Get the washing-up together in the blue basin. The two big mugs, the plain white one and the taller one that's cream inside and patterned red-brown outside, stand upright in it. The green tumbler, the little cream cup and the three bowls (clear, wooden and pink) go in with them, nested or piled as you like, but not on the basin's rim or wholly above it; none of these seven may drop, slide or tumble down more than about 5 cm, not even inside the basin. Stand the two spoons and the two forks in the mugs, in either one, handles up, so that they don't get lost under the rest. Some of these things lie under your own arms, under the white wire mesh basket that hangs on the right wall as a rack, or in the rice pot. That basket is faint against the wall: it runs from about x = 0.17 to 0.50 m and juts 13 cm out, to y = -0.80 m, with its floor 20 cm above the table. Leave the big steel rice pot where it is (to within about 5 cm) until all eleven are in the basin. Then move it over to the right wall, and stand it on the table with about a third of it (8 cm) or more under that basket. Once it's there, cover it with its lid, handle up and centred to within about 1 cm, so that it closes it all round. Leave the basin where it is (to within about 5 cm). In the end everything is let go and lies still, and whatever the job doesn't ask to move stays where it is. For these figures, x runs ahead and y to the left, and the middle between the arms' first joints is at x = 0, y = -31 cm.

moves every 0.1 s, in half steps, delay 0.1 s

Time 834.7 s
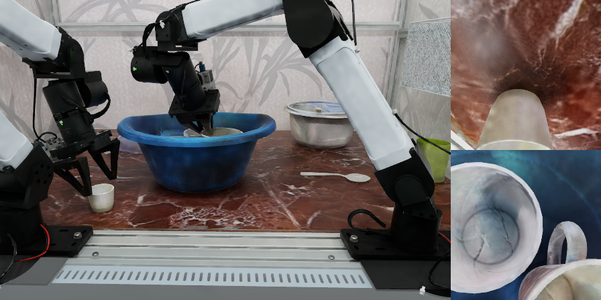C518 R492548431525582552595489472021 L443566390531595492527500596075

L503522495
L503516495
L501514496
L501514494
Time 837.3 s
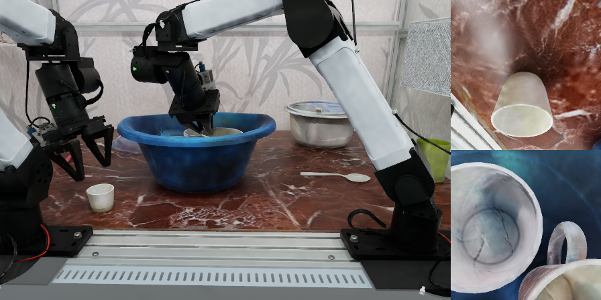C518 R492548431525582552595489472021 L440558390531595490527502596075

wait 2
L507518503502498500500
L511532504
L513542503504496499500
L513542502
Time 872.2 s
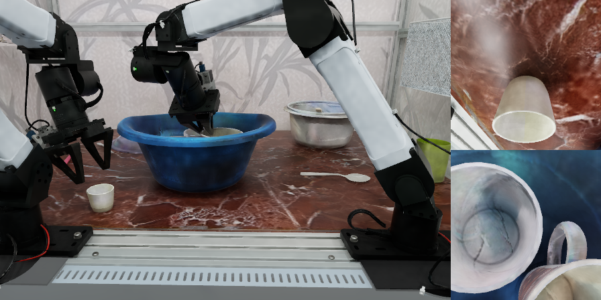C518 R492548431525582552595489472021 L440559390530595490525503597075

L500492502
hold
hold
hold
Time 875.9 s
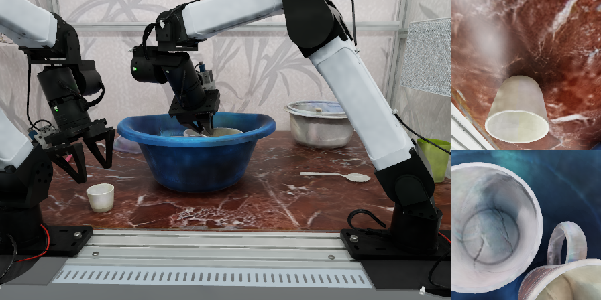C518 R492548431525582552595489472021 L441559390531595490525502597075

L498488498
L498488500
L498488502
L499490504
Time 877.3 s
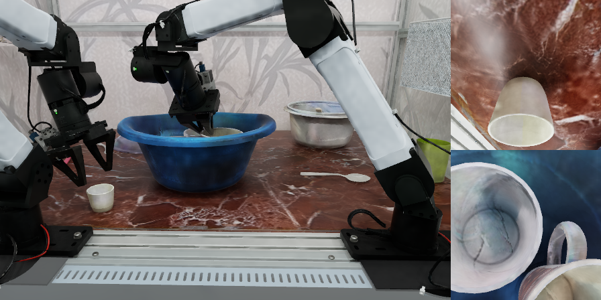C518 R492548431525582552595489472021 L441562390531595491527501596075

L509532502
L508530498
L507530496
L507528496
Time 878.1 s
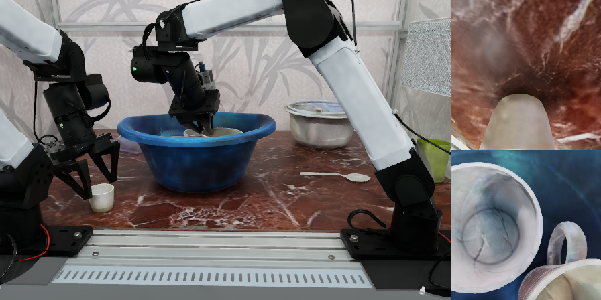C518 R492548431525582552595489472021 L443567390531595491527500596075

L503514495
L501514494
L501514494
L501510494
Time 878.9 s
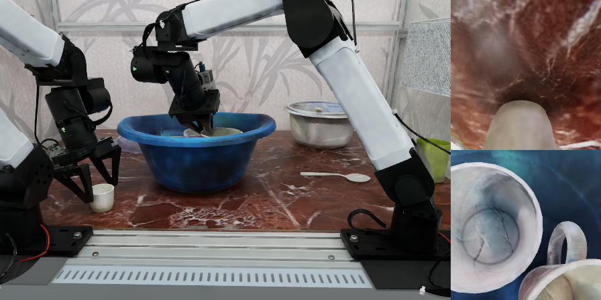C518 R492548431525582552595489472021 L443569390530595491526501597075

hold
L491476496498502500500
L484454493496504501500
L482434500500504500500
L482424510504502499500
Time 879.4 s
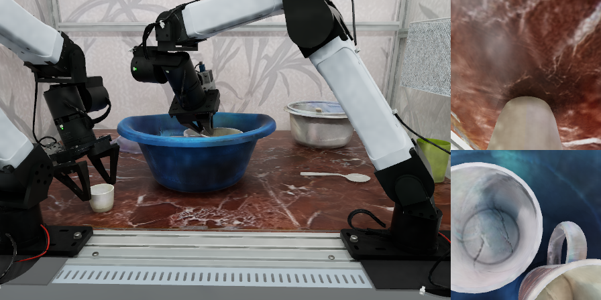C518 R492548431525582552595489472021 L442565390530595490525502597075

L486446503
L491470494
L494486489
L497488495
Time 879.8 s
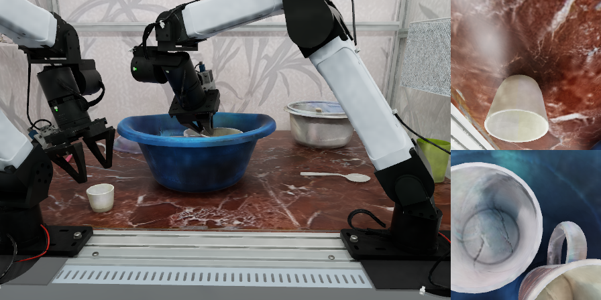C518 R492548431525582552595489472021 L441559391531595490525502597075

L498488498
L498488500
L498490502
L498492502
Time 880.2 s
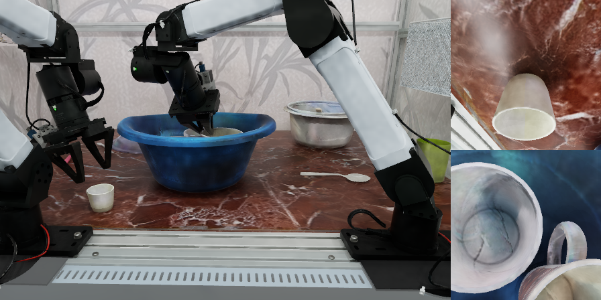C518 R492548431525582552595489472021 L440558390530595490526502597075

L498496502
hold
hold
hold
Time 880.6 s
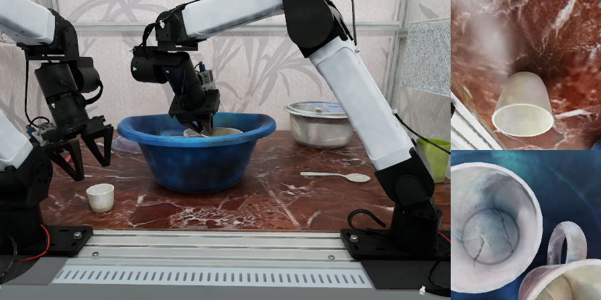C518 R492548431525582552595489472021 L440558390531595490526502596075

hold
L507518503
L511532504502498500500
L513542503
L513542502
L511536502
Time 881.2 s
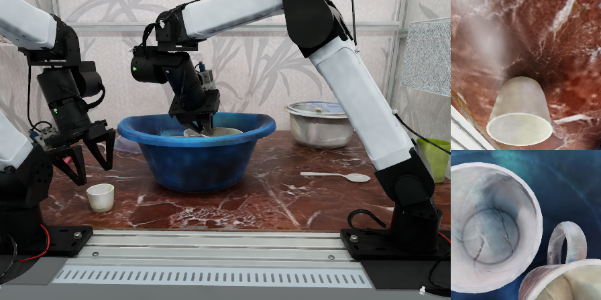C518 R492548431525582552595489472021 L441561390531595491527500596075

L508534500
L507532496
L507532494
L507530494
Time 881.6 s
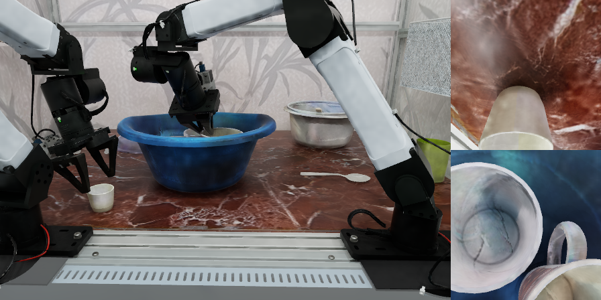C518 R492548431525582552595489472021 L442565391531595492527500596075

L507530493496498501500
L505526493
L505520495
L503516495
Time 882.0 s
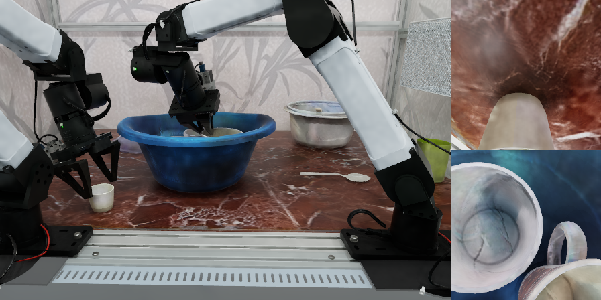C518 R492548431525582552595489472021 L443567390531595492527500596075

L503516493
L501516494
L500516492
L501512494
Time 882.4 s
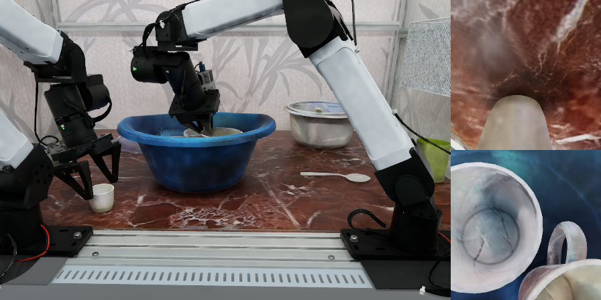C518 R492548431525582552595489472021 L443568390531595491527501596075

L502506498
hold
hold
hold
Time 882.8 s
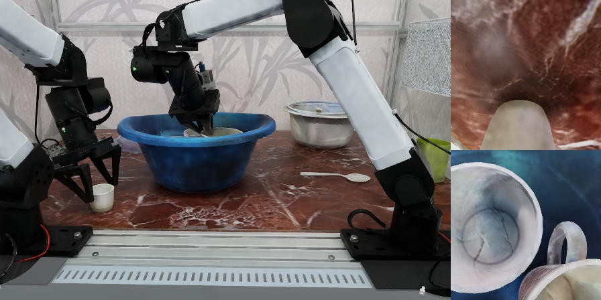C518 R492548431525582552595489472021 L443569390531595491526501597075

hold
L491476496498502500500
L484454493496504501500
L482434500498502500500
L480424510504502499500
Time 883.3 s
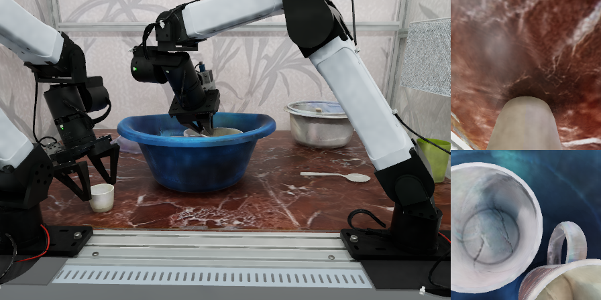C518 R492548431525582552595489472021 L442565390530595490525503597075

L486446503
L491468494
L496484489
L496488493
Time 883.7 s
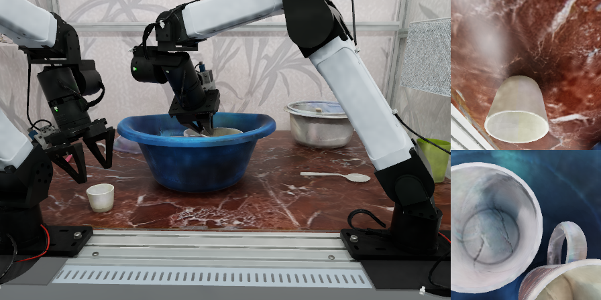C518 R492548431525582552595489472021 L441559390531595490525502597075

L498488498
L496488501
L496488503
L499492504
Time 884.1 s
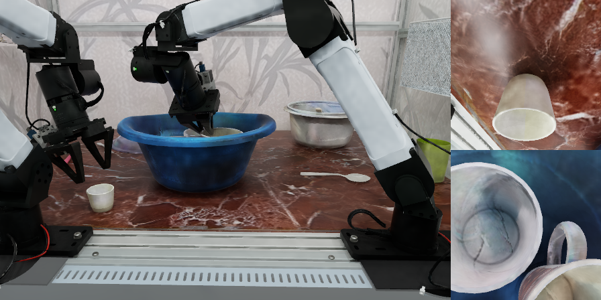C518 R492548431525582552595489472021 L440558390531595490526502597075

L500496502
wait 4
L507516503
L511530504502498500500
L513542503
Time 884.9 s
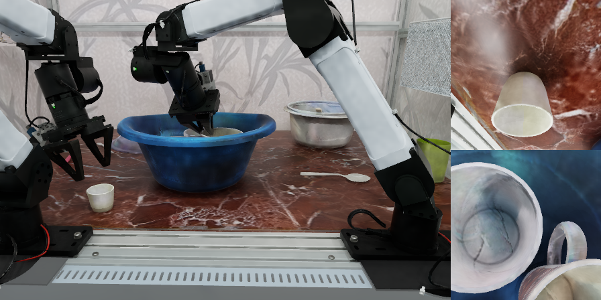C518 R492548431525582552595489472021 L440559391531595491527500596075

L513542502
L511538502
L509532502
L505534497
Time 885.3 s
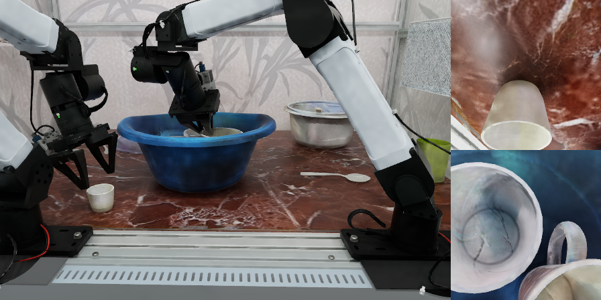C518 R492548431525582552595489472021 L442563391531595492527499596075

L505532495
L507532493
L507530493496498501500
L505526495
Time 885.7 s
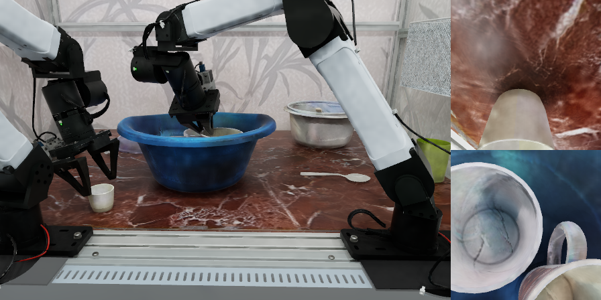C518 R492548431525582552595489472021 L443566390531595492527500596075

L503520495
L501518496
L501516494
L501516494
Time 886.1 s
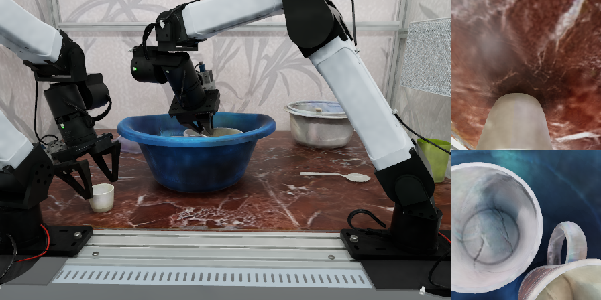C518 R492548431525582552595489472021 L443567390531595492527499596075

L500514492
L501512494
L500506498
hold
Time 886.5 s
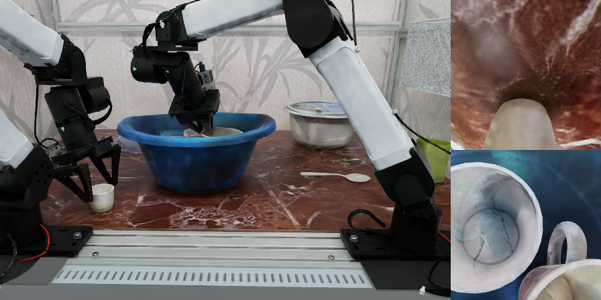C518 R492548431525582552595489472021 L443569390530595491526501596075

hold
hold
hold
L493478495498502500500
L484454493496502501500
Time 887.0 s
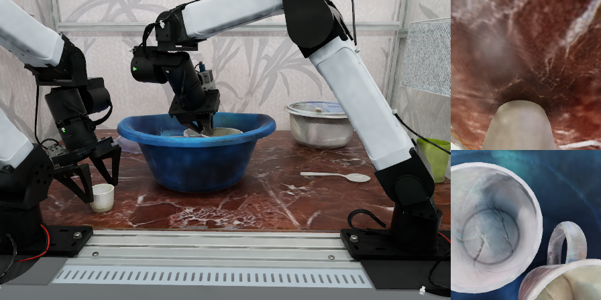C518 R492548431525582552595489472021 L443569389530595490526501597075

L482434500
L482424510504502499500
L486446503
L490470492
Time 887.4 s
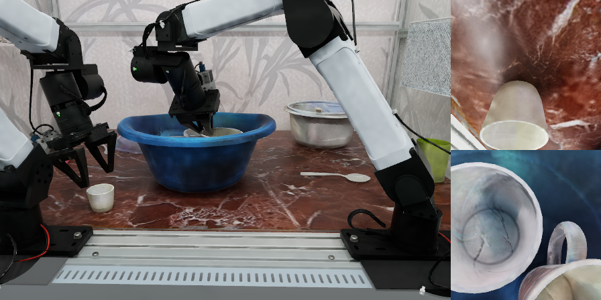C518 R492548431525582552595489472021 L441560392531595492524500597075

L496484489
L497488495
L498488498
L498488500
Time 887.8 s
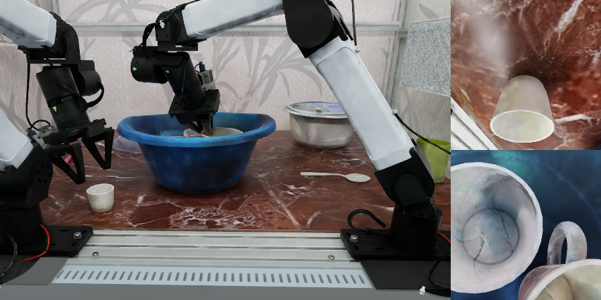C518 R492548431525582552595489472021 L440559390530595490525503597075

L498488502
L499492504
L500496502
hold
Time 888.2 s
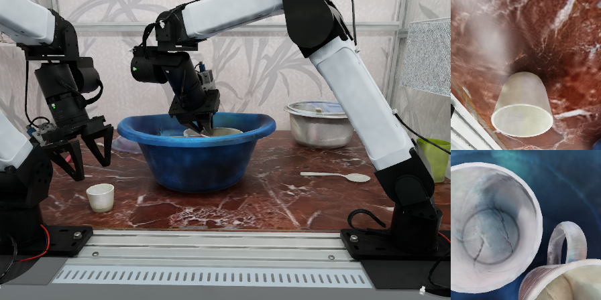C518 R492548431525582552595489472021 L440558390531595490527501596075

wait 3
L507516503
L511530504502498500500
L513542505
L511542502
L509538502
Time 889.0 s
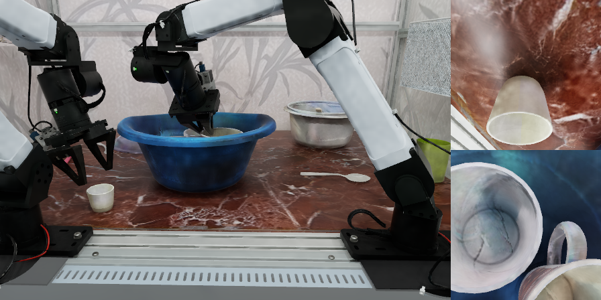C518 R492548431525582552595489472021 L441561390531595491527500596075

L508532500
L507532496
L507532494
L507530494
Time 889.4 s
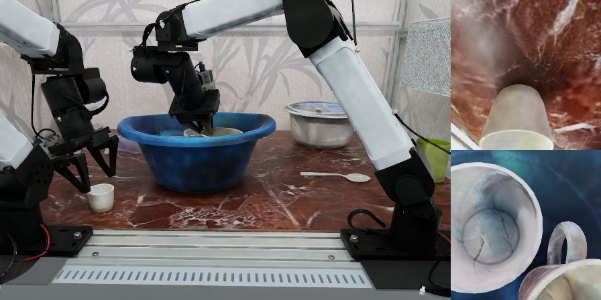C518 R492548431525582552595489472021 L442565390531595492527499596075

L505530495496498501500
L505526495
L503522495
L503518495
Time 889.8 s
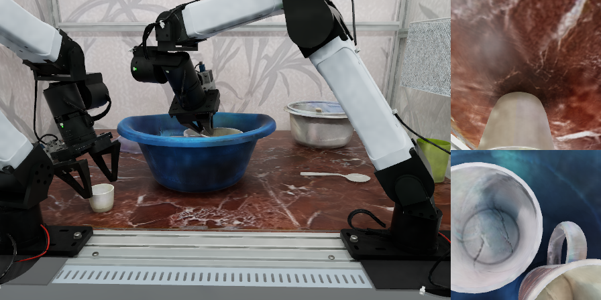C518 R492548431525582552595489472021 L443567390531595492527500596075

L501516496
L501514494
L500514492494496501500
L500514492494496501500
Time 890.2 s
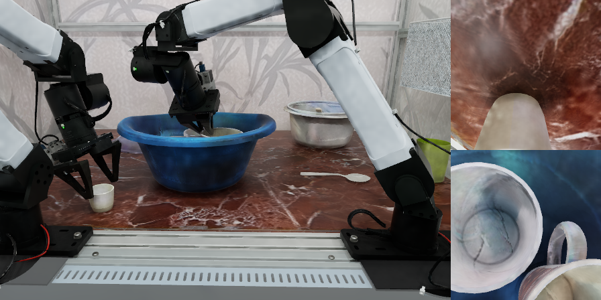C518 R492548431525582552595489472021 L443567390531595492527499596075

L499512494
L500508498
hold
hold
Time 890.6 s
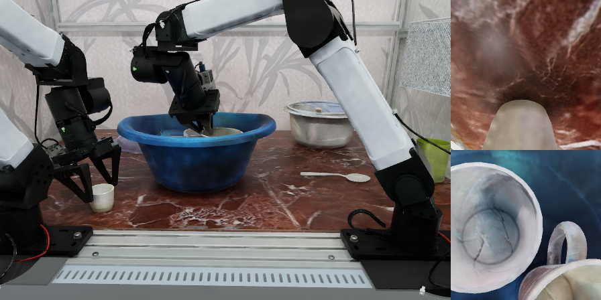C518 R492548431525582552595489472021 L443569390530595490526501597075

hold
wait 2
L493476495498502500500
L484454493498504500500
L482434500
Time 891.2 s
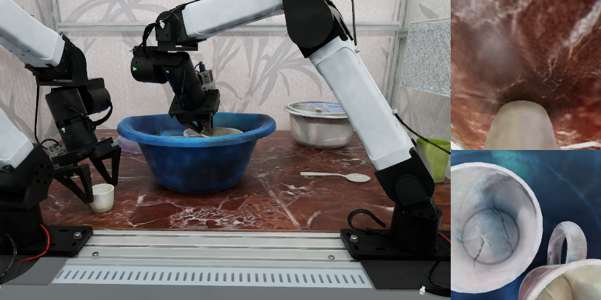C518 R492548431525582552595489472021 L443567389530595489525503597075

L480424510504502499500
L486446503
L491470494
L496484489
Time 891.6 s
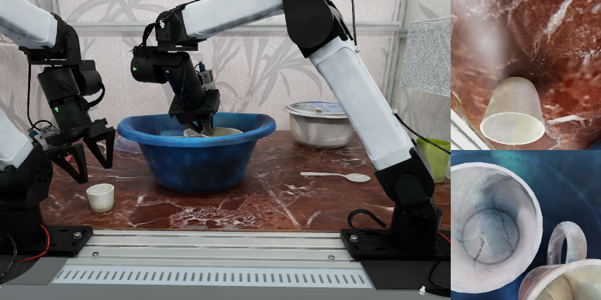C518 R492548431525582552595489472021 L441560391531595491524501597075

L497488495
L498488498
L498488500
L498488502
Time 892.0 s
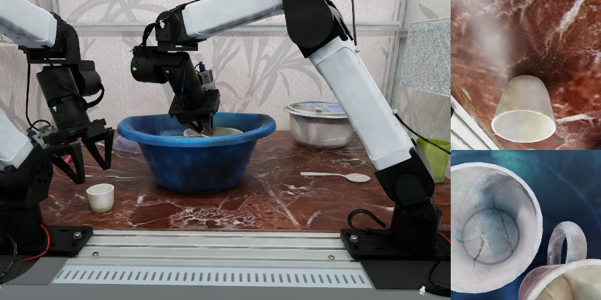C518 R492548431525582552595489472021 L440559390530595489526503597075

L499490504
L498496502
hold
hold
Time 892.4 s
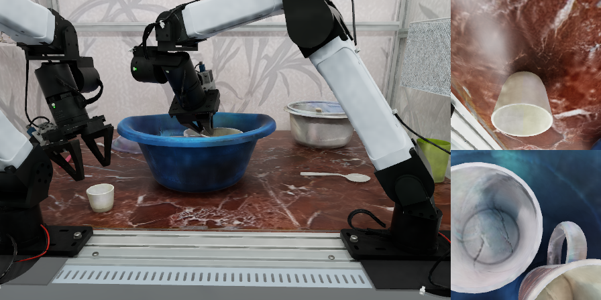C518 R492548431525582552595489472021 L440558390531595490526501596075

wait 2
L507518503
L511532504502498500500
L513542503
L513540502
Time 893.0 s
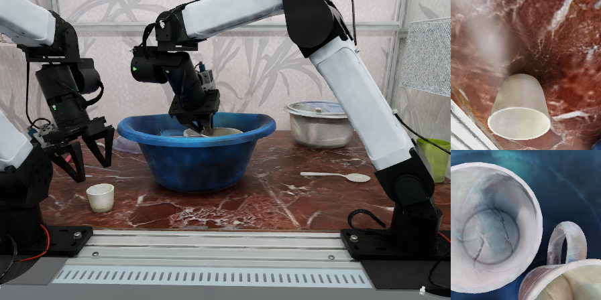C518 R492548431525582552595489472021 L441560390531595491527501596075

L511534504
L511532502
L508532498
L507530496
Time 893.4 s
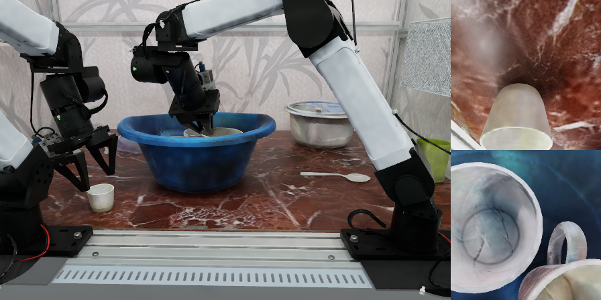C518 R492548431525582552595489472021 L442564390531595492527500596075

L507530496
L507530494496498501500
L507526494
L505520495
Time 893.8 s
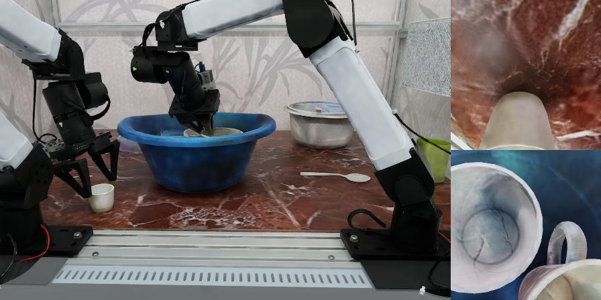C518 R492548431525582552595489472021 L443567390531595491527500596075

L504514497
L501514496
L501514494
L501514494
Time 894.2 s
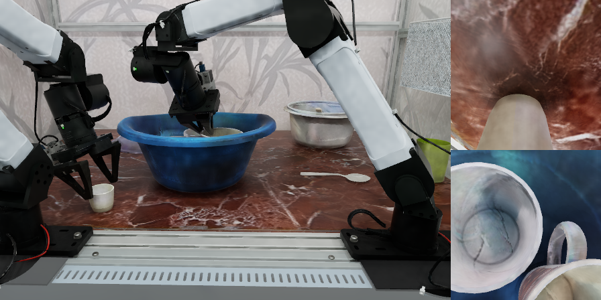C518 R492548431525582552595489472021 L443567390531595492527500596075

L501510496
L502506498
hold
hold
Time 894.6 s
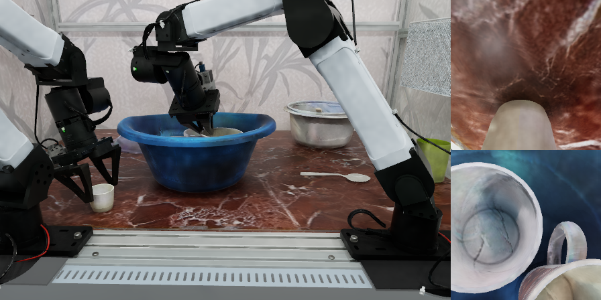C518 R492548431525582552595489472021 L443569390530595491526501597075

hold
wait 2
L491476498498502500500
L485452495496504501500
L482434502500504500500
